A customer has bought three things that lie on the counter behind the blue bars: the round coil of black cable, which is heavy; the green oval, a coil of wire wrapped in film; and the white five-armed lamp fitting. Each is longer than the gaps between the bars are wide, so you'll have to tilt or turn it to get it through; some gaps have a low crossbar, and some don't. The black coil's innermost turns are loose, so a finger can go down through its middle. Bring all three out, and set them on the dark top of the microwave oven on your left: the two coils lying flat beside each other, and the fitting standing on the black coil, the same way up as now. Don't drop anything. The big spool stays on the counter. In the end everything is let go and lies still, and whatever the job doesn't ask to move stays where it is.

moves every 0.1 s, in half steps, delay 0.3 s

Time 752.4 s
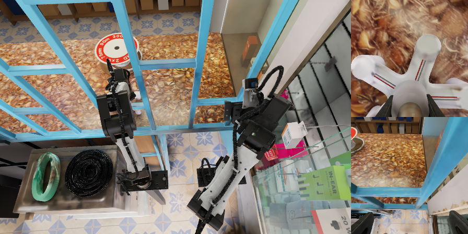C562 R556652342494555583600498509094 L428723390473591531575499566040

L497434509509502503490
L497438509509502503490
L498440510510500502490
L496438513513500504490
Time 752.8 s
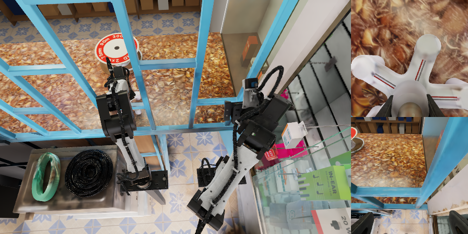C562 R556652342494555583600498509094 L428721389474593528575501566040

L496438515513500504490
L496444517513500504490
L496462513509500503490
L498488502
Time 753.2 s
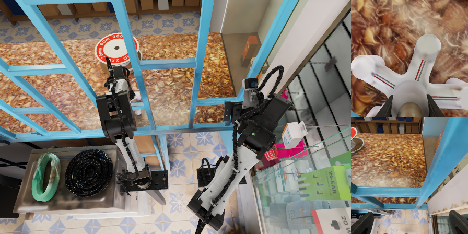C562 R556652342494555583600498509094 L429719388474593528575501566040

L501506496
L501510494
L502508498
L500508500
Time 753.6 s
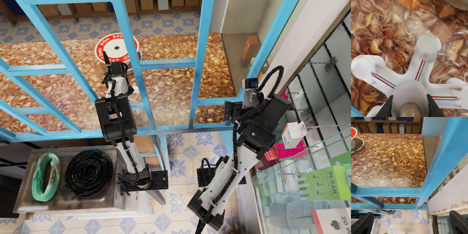C562 R556652342494555583600498509094 L428712391473590533575498566040

L500508500
L500508500
L500508500
L500506500
L500508500
L500506500
L500506500
L500506500
L500506500
L500506500
L500506500
L500506500
L500488498
L501472496500502500490
L501430496510504502490
L500388498521506505490
L502338498538510508490
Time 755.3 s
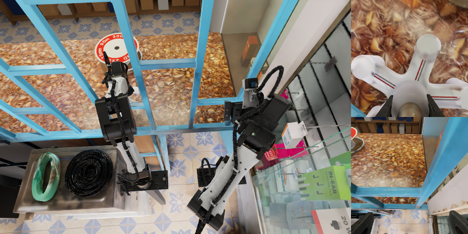C562 R556652342494555583600498509094 L428712390473591532575499566040

L500352502536510509490
L504344499542512510490
L511354490542514510490
L516344483548514511490
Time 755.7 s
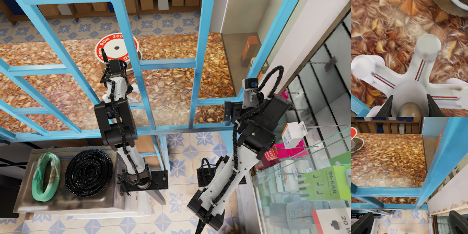C562 R556652342494555583600498509094 L428702389471587539576496565040

L523332476557514514490
L527330478561516515490
L529338479563514515490
L533342481565516514490
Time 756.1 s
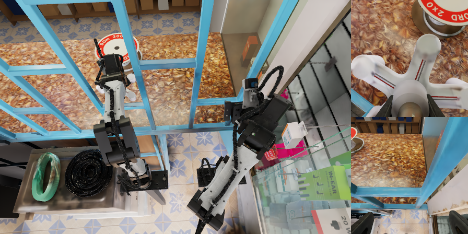C562 R556652342494555583600498509094 L429679386467575558579488560040

L535342477567516514490
L532338471569514514490
L529334463573512511490
L528334459572510509490
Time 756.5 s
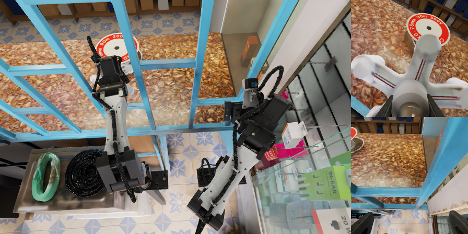C562 R556652342494555583600498509094 L432662381465558573581480555040

L526340456573508503490
L525346454574506497490
L522358456573506489490
L520366457572506481490
